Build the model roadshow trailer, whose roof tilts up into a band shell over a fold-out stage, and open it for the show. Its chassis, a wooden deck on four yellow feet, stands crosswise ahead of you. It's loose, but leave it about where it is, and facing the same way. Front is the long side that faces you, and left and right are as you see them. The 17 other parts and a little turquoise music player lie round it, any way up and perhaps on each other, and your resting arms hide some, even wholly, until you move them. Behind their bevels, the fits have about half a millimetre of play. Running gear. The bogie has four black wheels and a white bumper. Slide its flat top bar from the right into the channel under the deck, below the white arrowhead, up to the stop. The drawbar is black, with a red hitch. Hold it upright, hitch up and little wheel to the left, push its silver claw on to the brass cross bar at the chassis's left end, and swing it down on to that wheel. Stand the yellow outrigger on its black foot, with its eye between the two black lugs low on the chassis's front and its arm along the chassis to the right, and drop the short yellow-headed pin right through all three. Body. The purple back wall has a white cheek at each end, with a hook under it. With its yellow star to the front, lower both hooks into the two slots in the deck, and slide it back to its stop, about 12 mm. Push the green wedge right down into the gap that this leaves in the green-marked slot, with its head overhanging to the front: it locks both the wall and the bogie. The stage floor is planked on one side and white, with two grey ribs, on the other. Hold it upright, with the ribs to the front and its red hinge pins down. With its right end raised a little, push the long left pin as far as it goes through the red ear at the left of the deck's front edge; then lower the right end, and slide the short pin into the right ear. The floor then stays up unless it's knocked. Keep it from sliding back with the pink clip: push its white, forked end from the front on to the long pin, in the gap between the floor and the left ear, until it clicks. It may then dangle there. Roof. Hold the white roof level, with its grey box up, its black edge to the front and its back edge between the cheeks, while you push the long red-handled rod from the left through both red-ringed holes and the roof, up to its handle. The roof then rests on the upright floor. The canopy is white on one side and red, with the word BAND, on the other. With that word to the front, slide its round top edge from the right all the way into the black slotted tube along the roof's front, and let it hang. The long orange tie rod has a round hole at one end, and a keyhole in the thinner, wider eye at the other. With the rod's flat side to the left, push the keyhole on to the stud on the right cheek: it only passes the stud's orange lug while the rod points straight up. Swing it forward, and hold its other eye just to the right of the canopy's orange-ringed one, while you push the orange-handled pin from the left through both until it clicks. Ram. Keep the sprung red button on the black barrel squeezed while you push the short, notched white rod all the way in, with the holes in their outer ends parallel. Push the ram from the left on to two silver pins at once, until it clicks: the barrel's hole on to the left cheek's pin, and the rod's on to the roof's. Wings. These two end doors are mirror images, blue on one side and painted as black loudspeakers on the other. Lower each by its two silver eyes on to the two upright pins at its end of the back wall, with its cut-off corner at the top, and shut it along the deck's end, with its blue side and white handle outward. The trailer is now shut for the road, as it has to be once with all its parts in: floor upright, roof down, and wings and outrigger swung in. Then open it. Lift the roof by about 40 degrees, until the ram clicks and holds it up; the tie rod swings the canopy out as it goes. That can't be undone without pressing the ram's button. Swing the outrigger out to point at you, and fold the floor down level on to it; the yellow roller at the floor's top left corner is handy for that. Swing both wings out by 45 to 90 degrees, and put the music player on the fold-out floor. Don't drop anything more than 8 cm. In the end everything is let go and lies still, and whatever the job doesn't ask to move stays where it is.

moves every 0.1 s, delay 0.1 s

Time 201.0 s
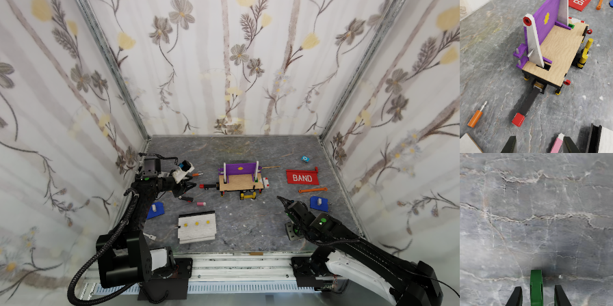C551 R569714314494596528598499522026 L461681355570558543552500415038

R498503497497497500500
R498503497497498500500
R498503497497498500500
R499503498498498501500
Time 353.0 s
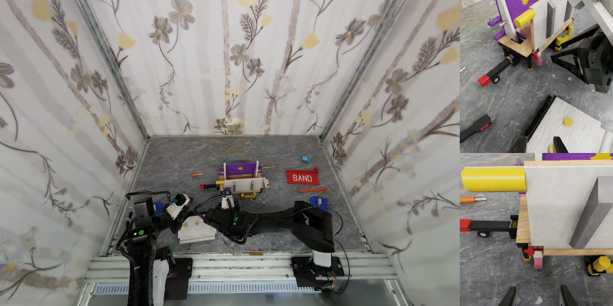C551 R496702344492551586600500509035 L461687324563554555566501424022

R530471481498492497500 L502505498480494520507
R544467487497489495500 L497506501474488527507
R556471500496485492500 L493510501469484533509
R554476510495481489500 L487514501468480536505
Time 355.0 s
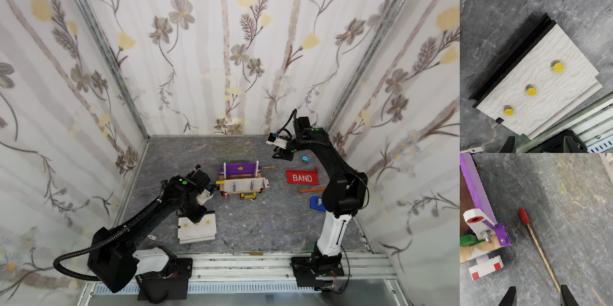C551 R554683397449583522521487597035 L465694319503600498579496439039

R474563508488468499500 L495497503501499504500
R474566505488473500500 L495497503501499504500
R480568496488479501500 L496498502501500503500
R486568493489485502500 L497499501
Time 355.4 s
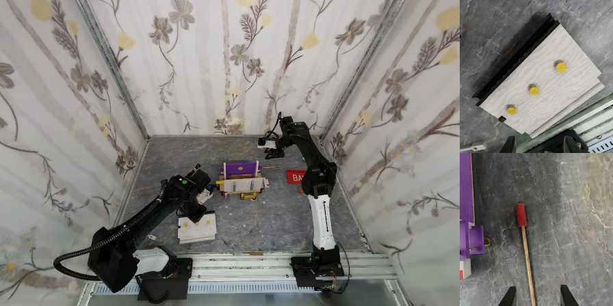C551 R547700406450587505494490599035 L465693320501600499580499439039

R492549488490490503500 L498500500
R495530490492494504500
R495519491494496504500
R495516491494496504500
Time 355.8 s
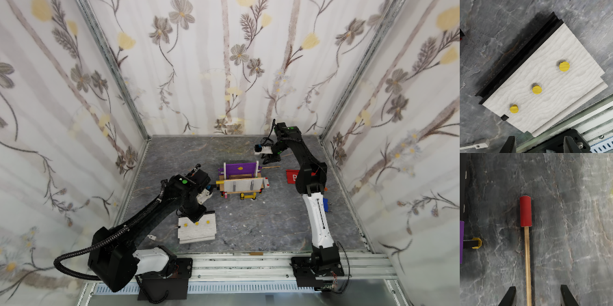C551 R546709405451587499488494599035 L464693320501600499580499439039

R495516491494497504500
R495516491494497504500
R495516491493497504500
R495516491493497504500
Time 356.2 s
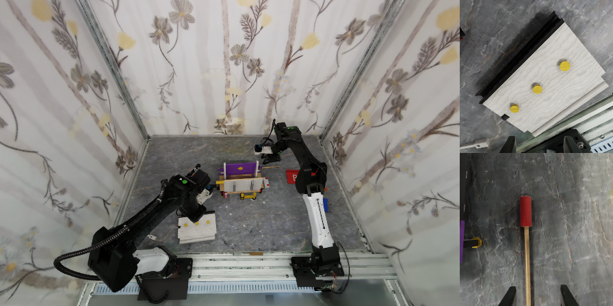C551 R546708405451587500488494599035 L464693320500600499580499439039

R495516491493498504500
R495518489493498504500
R495519489492498504500
R495517490493498504500
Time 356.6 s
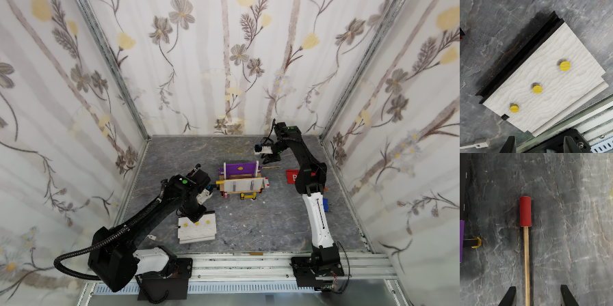C551 R547710404451587498487495599035 L464693320500600499580499439039

R495512492495498505500
R494512493495498505500
R495512492494498505500
R494510493495498505500
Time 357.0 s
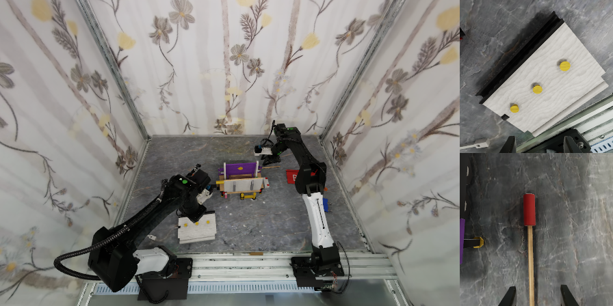C551 R547710404451587498487496599035 L464693320500600499580499439039

R494510493495498505500
R494510494495498505500
R494510494495498505500
R494510494495498505500
R495514491494498504500
R495515490493498504500
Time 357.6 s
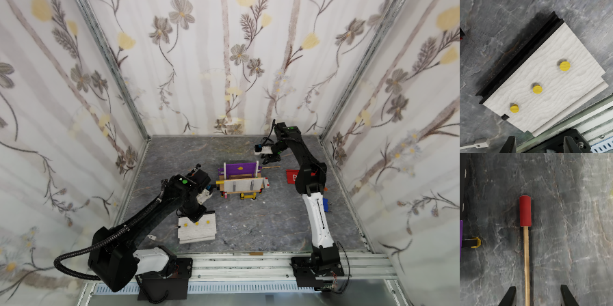C551 R546709405451587499487494599035 L464693320500600499580499439039

R495515490493498504500
R495515490493498504500
R495515491493498504500
R495515491493498504500
R495515490493498504500
R495516490493498504500
R495517489493498504500
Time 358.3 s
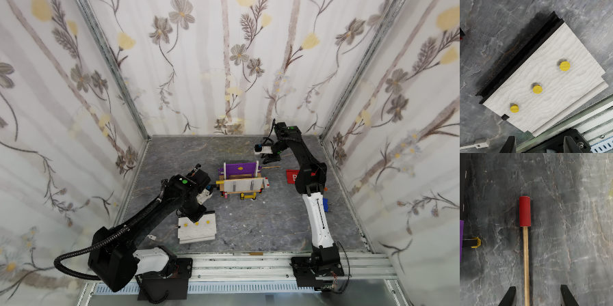C551 R546708405451587500487493599035 L464693320500600499579499439039

R495517489493498504500
R495516490493498504500
R495511492495498505500
R495510493495498505500
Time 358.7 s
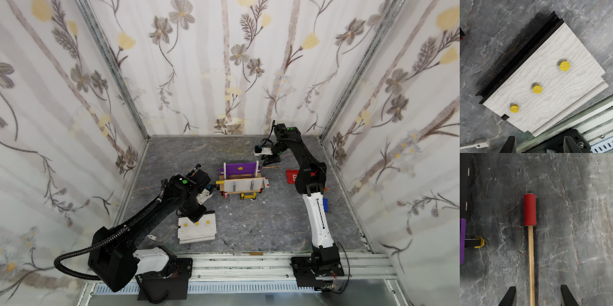C551 R547710404451587497487496599035 L464693320500600499579499439039

R495510493495498505500
R495509493495498505500
R495509493496498505500
R494509494496498505500
R495509494496498505500
R495508493496498505500
R495508493496498505500
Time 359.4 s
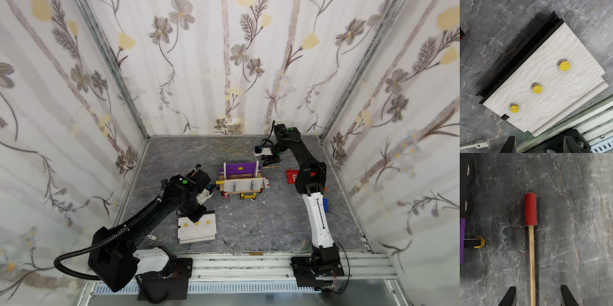C551 R547711404452587497487496599035 L464693320500600499579499439039

R495508493495498505500
R495506493495498505500
R494506493496498505500
R495509492495498505500
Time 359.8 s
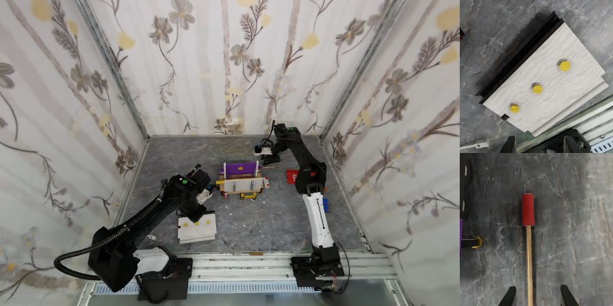C551 R546710405451587499487494599035 L464693320500600499579499439039

R495511491494498505500
R495510492495498504500
R495509492495498505500
R495509492495498505500
R495509492495498505500
R495509492495498505500
R495509492495498505500
R495509492495498505500
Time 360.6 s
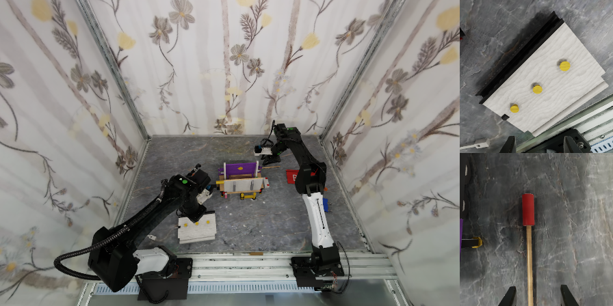C551 R546710404451587498487495599035 L464693320500600499579499439039

R495507494496499504500
R496507495496499503500
R497506496497500502500
R498506497497500501500
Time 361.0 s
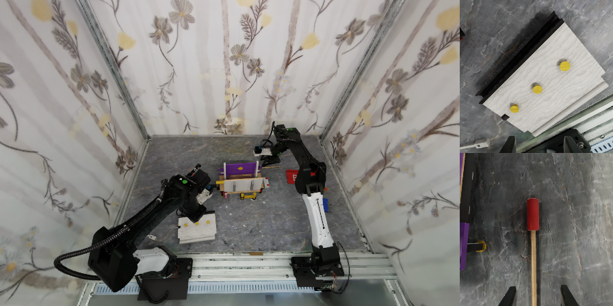C551 R545711403449586496486497599035 L464693320500600499579499439039

R498506497497500501500
R499505498
R499505498
R496510497
R493515497
R491520496
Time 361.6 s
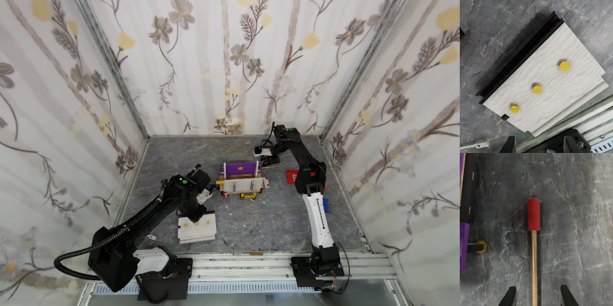C551 R545713403449586494486498599035 L464693320500600499579499439039

R488517498
R488513500
R490506502501500502500
R492505502
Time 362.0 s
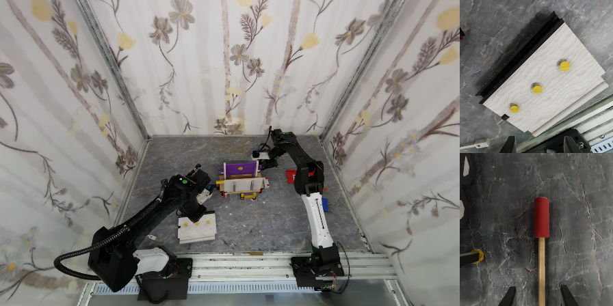C551 R543718401449586492484499599035 L464693320500600499579499439039

R493505501
R492507500
R491507499
R492505499
